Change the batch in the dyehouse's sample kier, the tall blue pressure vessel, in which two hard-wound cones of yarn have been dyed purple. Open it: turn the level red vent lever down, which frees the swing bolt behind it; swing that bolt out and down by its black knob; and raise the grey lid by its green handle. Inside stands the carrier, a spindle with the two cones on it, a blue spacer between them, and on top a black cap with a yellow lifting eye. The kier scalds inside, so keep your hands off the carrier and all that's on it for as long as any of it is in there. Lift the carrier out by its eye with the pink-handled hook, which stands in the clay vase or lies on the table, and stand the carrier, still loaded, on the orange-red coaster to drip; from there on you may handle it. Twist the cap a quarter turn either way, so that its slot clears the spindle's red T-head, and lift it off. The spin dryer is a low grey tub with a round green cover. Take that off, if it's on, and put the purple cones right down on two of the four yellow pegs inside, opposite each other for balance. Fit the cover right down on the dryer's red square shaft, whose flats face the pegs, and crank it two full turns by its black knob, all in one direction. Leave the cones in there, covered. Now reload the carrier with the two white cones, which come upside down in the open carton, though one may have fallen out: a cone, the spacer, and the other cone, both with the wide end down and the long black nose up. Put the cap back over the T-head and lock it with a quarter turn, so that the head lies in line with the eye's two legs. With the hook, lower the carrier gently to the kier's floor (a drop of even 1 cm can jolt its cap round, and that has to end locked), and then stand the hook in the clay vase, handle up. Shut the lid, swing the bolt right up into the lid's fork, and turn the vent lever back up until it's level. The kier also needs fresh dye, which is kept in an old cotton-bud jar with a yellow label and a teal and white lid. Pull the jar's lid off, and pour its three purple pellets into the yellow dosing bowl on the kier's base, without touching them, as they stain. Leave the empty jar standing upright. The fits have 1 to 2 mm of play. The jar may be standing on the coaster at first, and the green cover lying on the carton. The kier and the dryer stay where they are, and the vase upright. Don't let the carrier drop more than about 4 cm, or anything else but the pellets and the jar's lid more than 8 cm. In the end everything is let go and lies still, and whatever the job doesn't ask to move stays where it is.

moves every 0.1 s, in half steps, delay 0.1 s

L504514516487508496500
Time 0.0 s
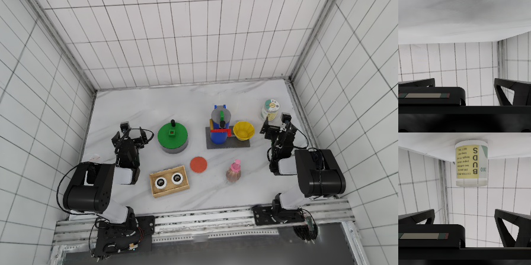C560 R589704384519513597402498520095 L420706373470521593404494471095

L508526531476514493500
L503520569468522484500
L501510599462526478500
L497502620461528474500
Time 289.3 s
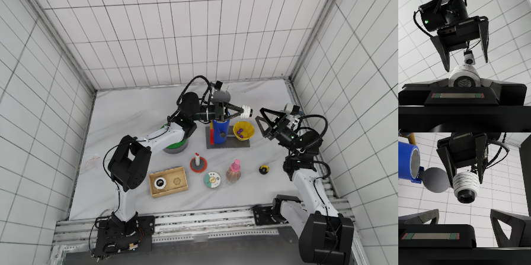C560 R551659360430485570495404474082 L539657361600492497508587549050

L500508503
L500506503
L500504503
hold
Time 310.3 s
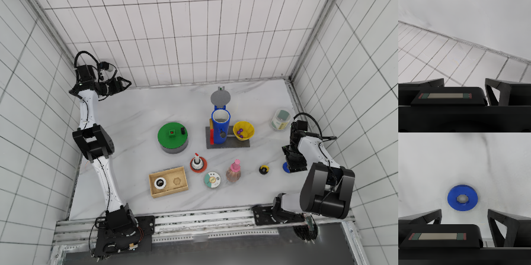C560 R602727335524597502490500600073 L410694431552554566419555520066

hold
hold
hold
hold
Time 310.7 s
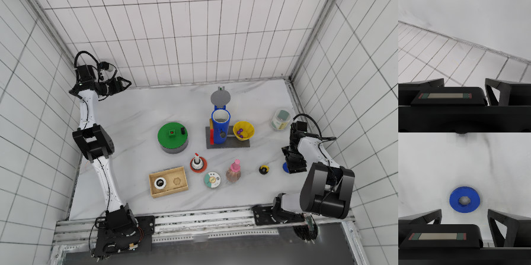C560 R602728335524597501491501600073 L410694431552554566419555520066

hold
R501510507504500499500
R501518513507500496500
R501522513507500496500
R501520510504500499500
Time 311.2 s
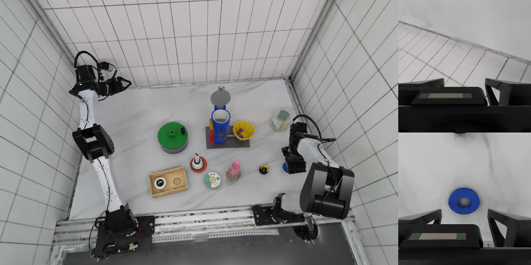C560 R602729335524597503492499600073 L410694431552554566419555520066

R503518506
R501520501499500499500
R500522497494500500500
R500524494494500500500
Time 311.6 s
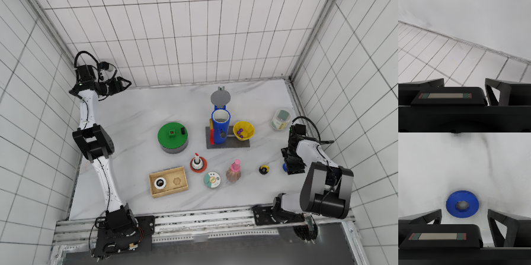C560 R602732335525597505493497600073 L410694431552554566419555520066

R500522494494498500500
R500516494
R501510499
R501506501
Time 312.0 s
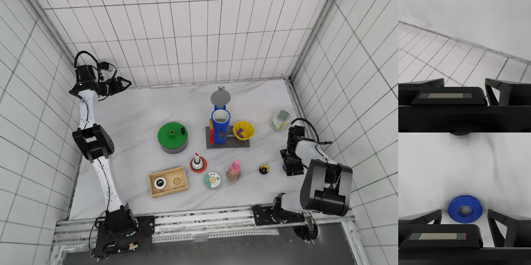C560 R602734334524597503493499600073 L410694431552554566419555520066

R500506500
R501506499
R501506499
R501504499
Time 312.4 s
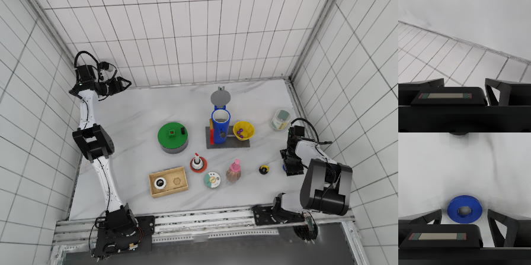C560 R602735335524597503493499600073 L410694431552554566419555520066

hold
hold
hold
R501500501499500499476
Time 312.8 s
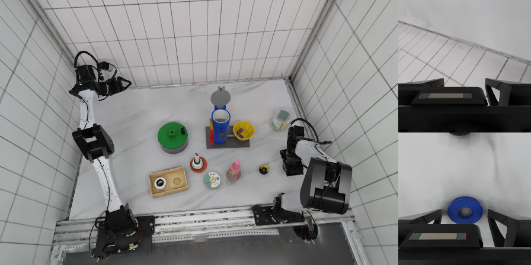C560 R602735334524597502493499600073 L410694431552554566419555520066

R501500501499500499476
R501498501499500499486
hold
hold
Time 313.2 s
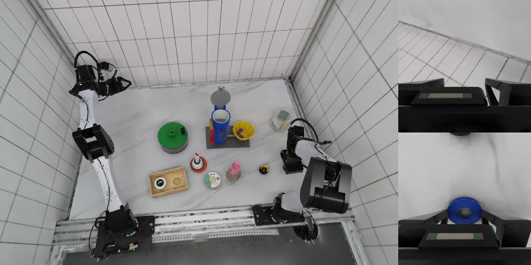C560 R602735334524597502493500600053 L410694431552554566419555520066

hold
R501498501501500499506
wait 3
R499480493497500500500
R496462487493498501500
R492428483491486503500
R488402476490472504500
R479384473490450504500
